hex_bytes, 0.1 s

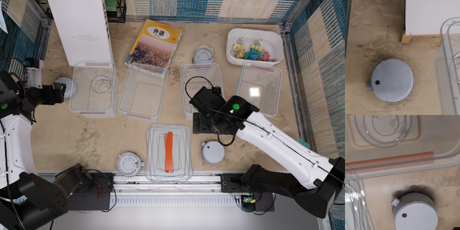R 151 721 187, 2 99 17, 100 -2 -3, 86. L -408 703 321, 2 72 70, 100 2 -5, 85. Camera 877, 2 96 30, 100 -3 0

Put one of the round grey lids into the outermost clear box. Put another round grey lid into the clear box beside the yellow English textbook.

75082A8117F684D82006A7967938167ED7F980C0C9
